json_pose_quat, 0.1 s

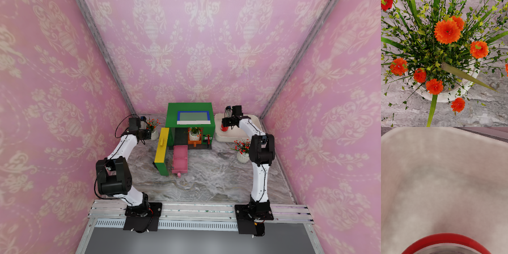R 594 -228 102, 62 17 -77, 26 -96 0, 64. L 431 356 149, 64 0 -77, 1 -100 0, 49. Camera -100 40 889, 63 2 -78, 2 -100 0
{"right": {"position": [0.594, -0.228, 0.102], "rotation": [0.044, -0.932, -0.126, -0.338], "gripper": 0.064}, "left": {"position": [0.431, 0.356, 0.149], "rotation": [0.001, 0.941, 0.003, 0.338], "gripper": 0.049}}

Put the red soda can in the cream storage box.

{"right": {"position": [0.596, -0.232, 0.101], "rotation": [0.042, -0.929, -0.126, -0.345], "gripper": 0.050}, "left": {"gripper": 0.050}}
